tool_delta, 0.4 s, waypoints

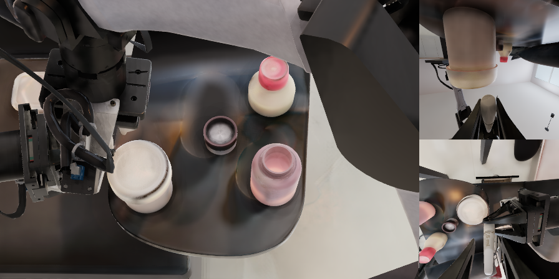R -145 553 271, -16 99 -5, -99 -16 6, 41. L -156 601 268, 96 18 21, -22 1 98, 22. Camera 1328, -4 91 41, 100 5 0

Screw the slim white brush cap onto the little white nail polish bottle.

R500500500500500500491 L500500500500500500478
